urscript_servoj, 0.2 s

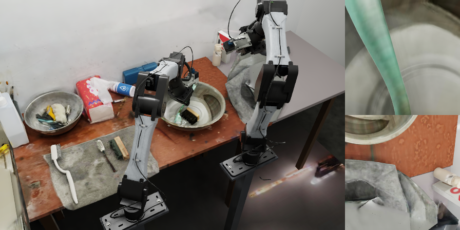R joints -32 78 98 -86 -17 -117, 253 -330 309, 48 5 -87, 87 -4 48, 21. L joints -43 135 113 -52 15 23, 352 -157 46, 1 -38 -93, -93 -35 13, 22. Camera -526 374 1007, 62 -33 -71, -47 -88 0
servoj([-0.5550, 1.3548, 1.7072, -1.5060, -0.2964, -2.0337]) # right
rq_move(197) # right
servoj([-0.7492, 2.3626, 1.9709, -0.9009, 0.2700, 0.4021]) # left
rq_move(193) # left

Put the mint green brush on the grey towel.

servoj([-0.7489, 2.3630, 1.9770, -0.9056, 0.2695, 0.4025]) # left
rq_move(214) # left
